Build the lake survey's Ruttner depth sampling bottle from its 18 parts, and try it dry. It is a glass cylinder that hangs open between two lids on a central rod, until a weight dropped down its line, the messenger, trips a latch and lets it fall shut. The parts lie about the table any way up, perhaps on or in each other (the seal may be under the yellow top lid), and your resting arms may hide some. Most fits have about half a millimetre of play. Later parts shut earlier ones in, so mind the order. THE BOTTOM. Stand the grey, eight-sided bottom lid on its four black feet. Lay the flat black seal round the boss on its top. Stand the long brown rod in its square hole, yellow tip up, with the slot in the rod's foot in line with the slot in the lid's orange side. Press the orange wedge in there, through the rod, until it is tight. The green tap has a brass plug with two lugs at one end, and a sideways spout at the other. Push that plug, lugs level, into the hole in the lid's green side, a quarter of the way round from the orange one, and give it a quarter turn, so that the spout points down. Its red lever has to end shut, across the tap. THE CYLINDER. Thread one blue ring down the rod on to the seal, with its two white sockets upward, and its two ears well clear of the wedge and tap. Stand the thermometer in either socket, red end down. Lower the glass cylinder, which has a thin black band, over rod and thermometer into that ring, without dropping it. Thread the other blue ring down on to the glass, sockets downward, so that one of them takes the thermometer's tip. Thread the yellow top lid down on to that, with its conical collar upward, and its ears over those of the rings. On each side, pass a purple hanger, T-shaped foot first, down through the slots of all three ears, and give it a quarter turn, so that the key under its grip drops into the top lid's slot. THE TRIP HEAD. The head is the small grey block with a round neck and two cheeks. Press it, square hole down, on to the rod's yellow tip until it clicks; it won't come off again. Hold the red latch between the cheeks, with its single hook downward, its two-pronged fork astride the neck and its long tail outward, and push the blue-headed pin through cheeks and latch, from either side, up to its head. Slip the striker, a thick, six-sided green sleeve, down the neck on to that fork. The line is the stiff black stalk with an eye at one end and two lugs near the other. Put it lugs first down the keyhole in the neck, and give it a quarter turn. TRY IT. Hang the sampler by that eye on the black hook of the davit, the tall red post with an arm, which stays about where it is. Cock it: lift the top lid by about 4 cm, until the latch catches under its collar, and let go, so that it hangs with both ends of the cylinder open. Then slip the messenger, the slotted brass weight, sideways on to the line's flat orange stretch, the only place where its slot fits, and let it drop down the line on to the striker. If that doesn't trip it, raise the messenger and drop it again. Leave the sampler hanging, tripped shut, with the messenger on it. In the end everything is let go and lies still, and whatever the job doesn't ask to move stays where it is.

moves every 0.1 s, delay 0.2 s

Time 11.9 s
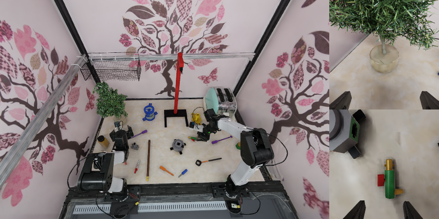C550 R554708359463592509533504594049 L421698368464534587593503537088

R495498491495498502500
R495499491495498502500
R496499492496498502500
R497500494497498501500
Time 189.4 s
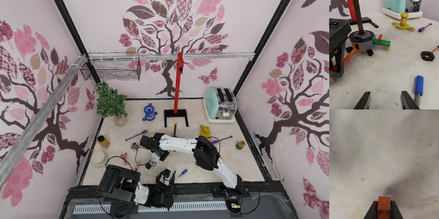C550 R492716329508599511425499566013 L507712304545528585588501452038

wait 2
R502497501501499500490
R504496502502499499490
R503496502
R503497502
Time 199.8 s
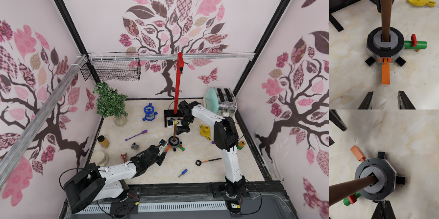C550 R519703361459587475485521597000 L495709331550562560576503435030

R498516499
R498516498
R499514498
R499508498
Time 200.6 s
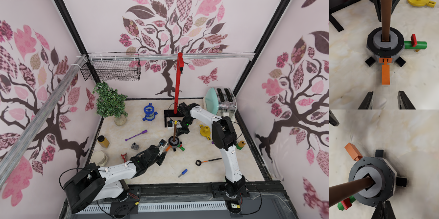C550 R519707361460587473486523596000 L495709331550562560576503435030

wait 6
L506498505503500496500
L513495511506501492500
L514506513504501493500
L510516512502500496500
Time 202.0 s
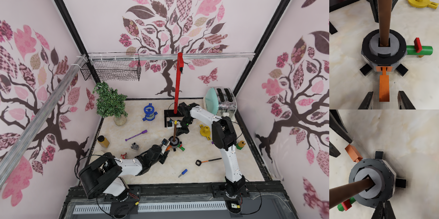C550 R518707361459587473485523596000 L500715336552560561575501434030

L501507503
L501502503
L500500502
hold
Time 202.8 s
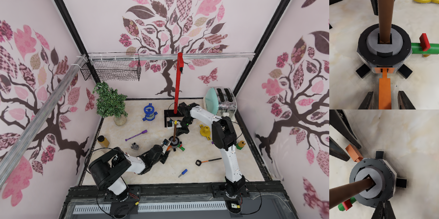C550 R518707361459587473485523596000 L501718337552560561576501434030

L498502499
L499502499
L499502499
L499502499
L498502499
L499502499
L498502499
L499501499
L499501499
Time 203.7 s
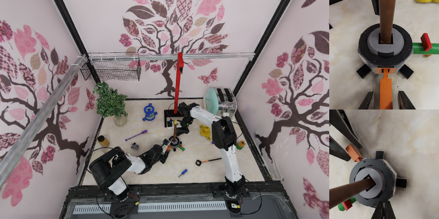C550 R518707361459587473485523596000 L500719337552560561575501434030

hold
L499501499500499500469
L499500499500500500469
L500500499500500500488
L500500499500500500487
L500500499500500500487
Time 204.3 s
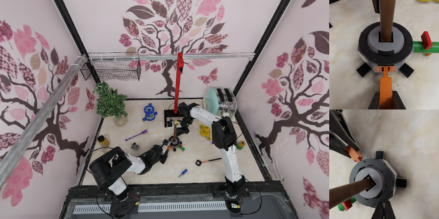C550 R518707361459587473485523596000 L500719337552560561575501434013

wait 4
R498504498
R496508497
R501517496500500497500
R506525495499500494500
R510530494498500491500 L502498504499500502490
R513533496499499489500 L505496507498500504490
R512531493498499489500 L508490509500500502490
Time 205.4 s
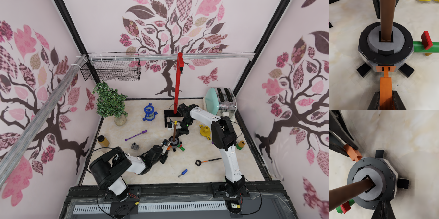C550 R519710360461587472486525596000 L500719337552560561575501434013

R513534489496498488500 L510485511503500499490
R510534486495498489500 L511480511505500496490
R509533483494497490500 L513474514507500494490
R507533480493497490500 L516469516509500492490
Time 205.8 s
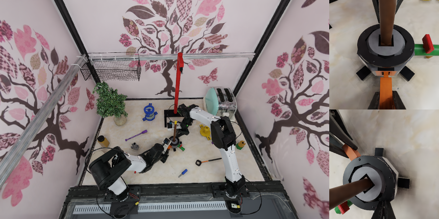C550 R519710360461588472487525596000 L501718338550562560576502435013

R506532478492497491500 L519463519511500490490
R505532475491496491500 L522457522513499488490
R504532472490496491500 L524451525515499486490
R504532472490496491500 L524451525514499486490
R504532473490496491500 L524451525514499486490
R504532473490496491500 L524451524514499486490
R504532473490496491500 L524452524515499486490
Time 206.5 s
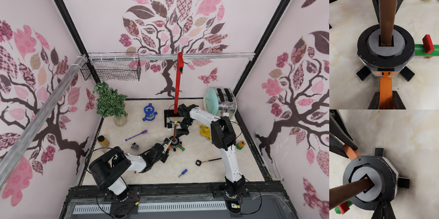C550 R519710360461588472487525596000 L501718338550563560576502435013

R507533477492497490500 L519461519512500489490
R509533482494497490500 L514471515509500492490
R511533486495498489500 L511478511506500494490
R512534489496498489500 L508485507504500497490
R508523494499499492500 L505492504502500499490
R504513498501499496500 L501499500500501501490
R499502500501499500500
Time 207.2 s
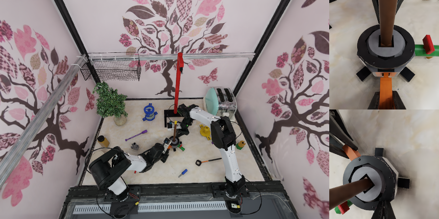C550 R519710360461588472487525596000 L501718338550563560576502435014

R495491501502500503500
R495492501502500503500
R495493501502500503500
R495493501502499503500
R495493501502499503500
R495493501502500503500
R496494501
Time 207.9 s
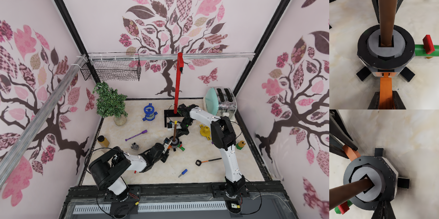C550 R519710360461588472487525596000 L501718338550563559576502435014

R497494501
R498495500
R499495500
R499495499
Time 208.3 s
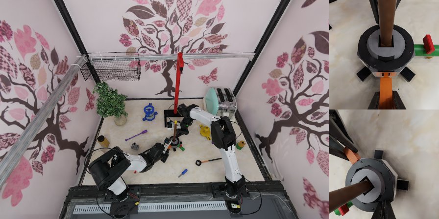C550 R518710360459587472486524596000 L501718338549563560575503434014

R500496499
R501498498
hold
R501502499
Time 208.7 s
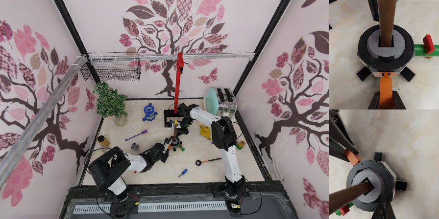C550 R517708361458587474486522596000 L501718338549563560575503434014

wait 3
R500502500
R499503500
R503512498499500496500
R508520497498500493500
R513527496497499490500
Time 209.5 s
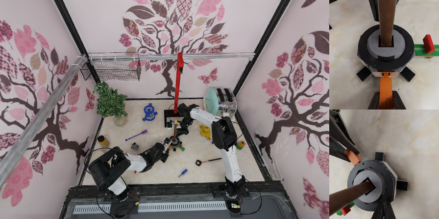C550 R517708360458587474486522596000 L501718338549563560575503434014

R517533497497499488500 L501500501500500501490
R514534493495499488500 L504492505502500498490
R513536487493498489500 L507484508505499496490
R510535483491498490500 L511477511507499493490
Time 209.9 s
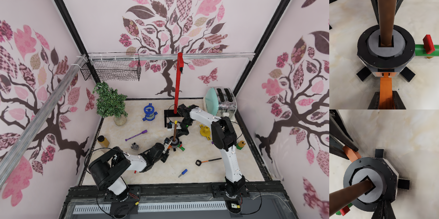C550 R518710360461588474487523596000 L501718339549564560575503434014

R508533479490497490500 L514469515509499490490
R506533475488497491500 L517462519511499488490
R504532471486496492500 L521455522514499485490
R502532467485496492500 L525447524516499483490
R500531463483496493500 L528440528518499480490
R500531463483496493500 L528440527518499480490
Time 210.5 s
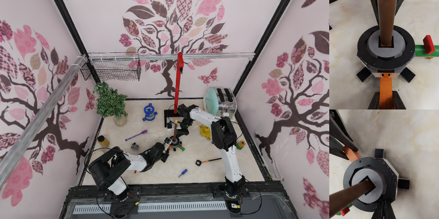C550 R518710360461588474487523596000 L501718339549564559575503434014

R500531464484496493500 L528440527518499481490
R500531464484496493500 L528440527518499481490
R500531464484496493500 L528440527518499481490
R504532471486496492500 L522453521515499484490
R508533478489497491500 L516465515511500488490
R510534482491498490500 L511475511508500491490
R513535487493498489500 L507484507505500494490
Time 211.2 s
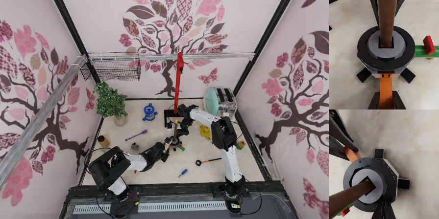C550 R518710360461588474487523596000 L501718339549564559575503434014

R510525493495499492500 L504493502503500497490
R507516499498500495500 L500502498500500500490
R502504501499500499500 L499502498
R497493502500500503500 L498501500
R497494502
R497494502
R498495502
R499496503
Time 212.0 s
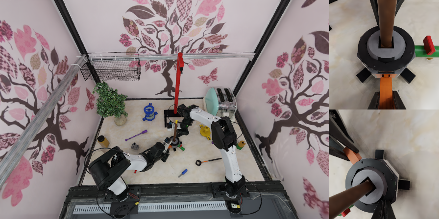C550 R518709359460588473486523596000 L501718339549564559575503434014

R499496503
R499496503 L499501499
R499496503
R500497502
hold
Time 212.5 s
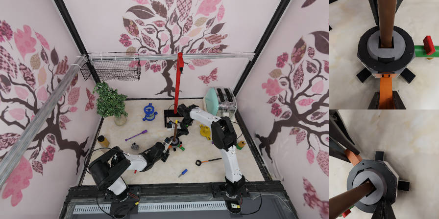C550 R517709360459587474486523596000 L501718339549564559575503434014

hold
hold
hold
L499501499
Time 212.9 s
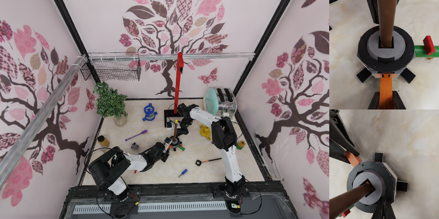C550 R517708360458587474486522596000 L501718339549564559575503434014

hold
hold
hold
R500502500
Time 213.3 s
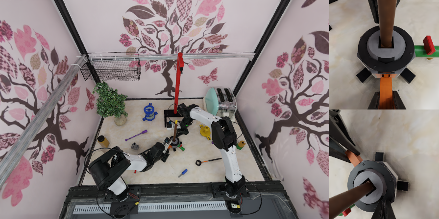C550 R517708360459587474486523596000 L501718339549564559575503434014

R499503500499499501500
R504511499498499498500
R508520498498499494500
R512528497497499491500
R517536496496500488500 L500499501499500501490
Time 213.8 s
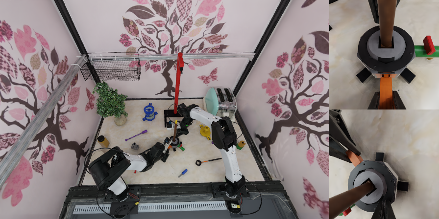C550 R517708360458587473485522596000 L501718339549564560576503435014

R515537490494499488500 L504490505502499498490
R512535484492498489500 L508481509505499495490
R509534479490498490500 L512472513508499492490
R508532475488498491500 L516463517510499489490
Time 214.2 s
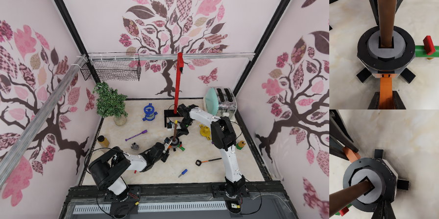C550 R518710360460588473485523596000 L501718339549564560576503435014

R505531470486497492500 L520454521513499487490
R503530465484497492500 L524446525516498484490
R500529460482496493500 L528437529518498481490
R497529455480496494500 L531428533521498478490
R498529457481496494500 L531428533521498478490
R501530462483496493500 L531428533521498478490
R501530462483497493500 L531428532521498478490
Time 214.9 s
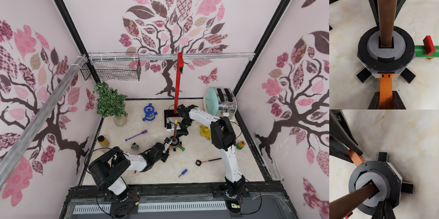C550 R517709358460587471484525596000 L501718339549564560576503435014

R501530462483497493500 L531428533521498478490
R506531471486497491500 L524443526516498483490
R510533479489498490500 L518458519512499488490
R514534485492499489500 L514469514509499491490
R517535491494500488500 L509479509505499495490
R514526498497500491500 L504490505502500498490
R512517505500501494500 L499500500499500502490
R507505506501501498500
R500494506502501502500
R500495506
R500495506
R501496505
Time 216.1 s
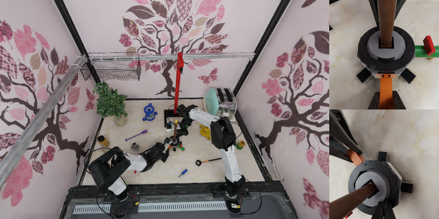C550 R517709359460587471484525596000 L501718339549564560576503435014

R501497504
R501498504
R501498504
R501498503
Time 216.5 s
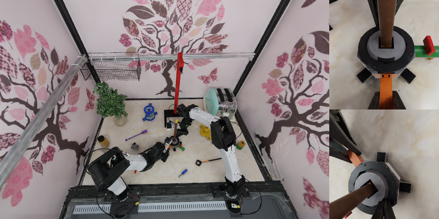C550 R517709359459587472484524596000 L501718339548565559576504435014

R500498502
R500498501
R499498501
hold
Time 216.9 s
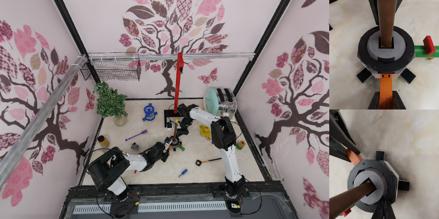C550 R517709360459587472485524596000 L501717339548565559576504435014

hold
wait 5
R504495499499500499500 L500501500500500500526
R508490498498499498500 L500501500500500500526
R510486500498499498500 L500502499499500500520
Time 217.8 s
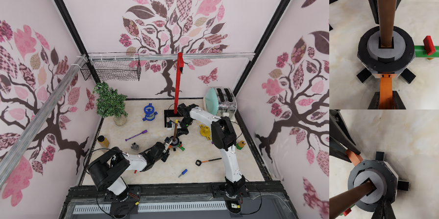C550 R517708360458587473485523596000 L501717339548564560576504435016

R513485500497499498500 L496513493496501503500
R513486500497500498500 L493520490494501505500
R511488500498500498500 L492520490494501505500
R508494498497500498500 L484516482492501507500
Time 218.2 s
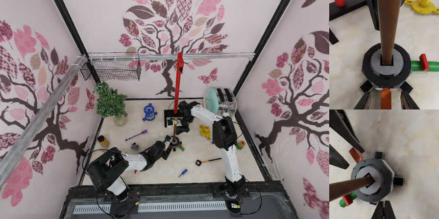C550 R518703362457587474485521596000 L503713342550559563577504436038

R506498495497500498500 L476510475490500510500
R505501494497500498500 L481483488498498502500
R505503494497500498500 L491458504507496493500
R505503494497500498500 L489460528512491489500
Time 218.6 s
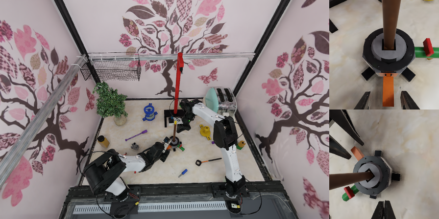C550 R520700364457587475485521597000 L499714338547564561576505436038

R505503494497500498500 L484467546514486489500
R505503494497500498500 L478474559515482490500
R504503495497500498500 L478473562517482490500
R503502496 L475466565521482488500
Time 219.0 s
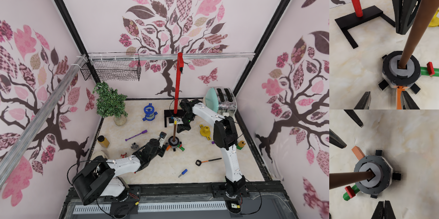C550 R520700363457587474485522596000 L495704346546554571583503444038

R502502498 L471458566524482488500
R501502499 L462457564526481488500
R500502500 L455456562527481489500
R500502501 L451466556524481492500
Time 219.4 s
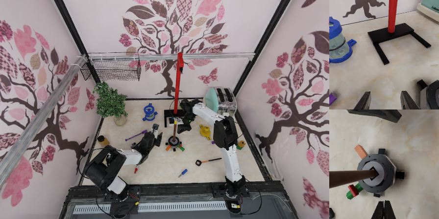C550 R521700362458587472485524596000 L485701365533540586593504463038

R500502501 L450475550521482494500
L464484543516487496500
L476491538512492498500
L489494530509496499500
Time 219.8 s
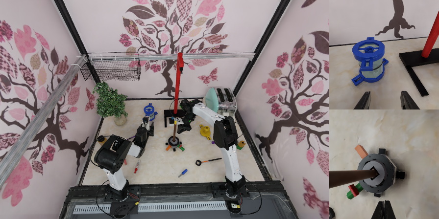C550 R521700362458586472485524596000 L467698384513522597599503486038

R500502501 L494496525507498499500
L498496515505499499500
L499495509504500500500
L500493505503500500500
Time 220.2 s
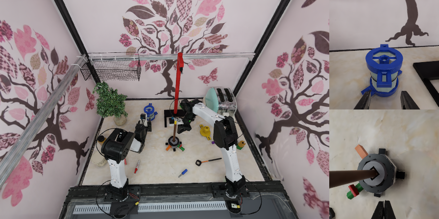C550 R521700362458586472485524596000 L464699392509518598600503490038

L500494504503500500500
L500494504
L500495504
L500496503
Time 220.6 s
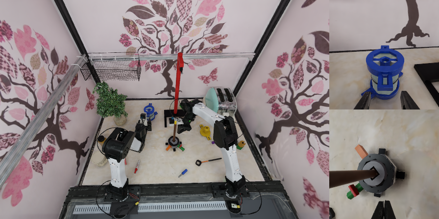C550 R521700362458586472485524596000 L464699392509517598600503491038

L500498502
hold
hold
hold
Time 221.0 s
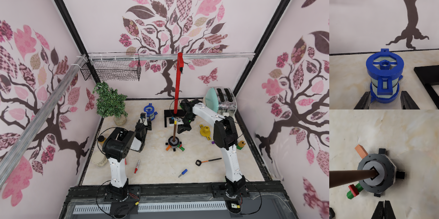C550 R521700362458587472485524596000 L464698393509515598600503491038

hold
hold
hold
hold
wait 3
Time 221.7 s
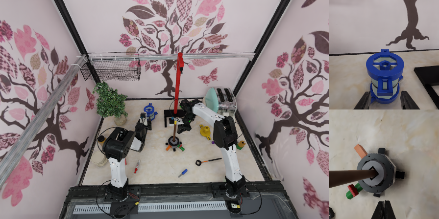C550 R521701362459587472485524596000 L464698393509515599600503491038

L500503504
L501505509
L501508514
L502509517
L502508516
L502507514
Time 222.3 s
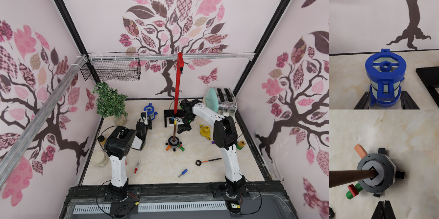C550 R521701362459587472485524596000 L464700398508515599600503492038

L502505510
L502504508
L502502505
L502500502
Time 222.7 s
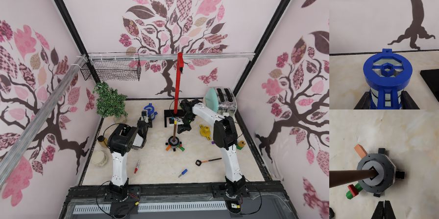C550 R521701362459587472485524596000 L464702402507515599600503492038

L502500500
L502500500
L502500500500501500462
L502500500500501500462
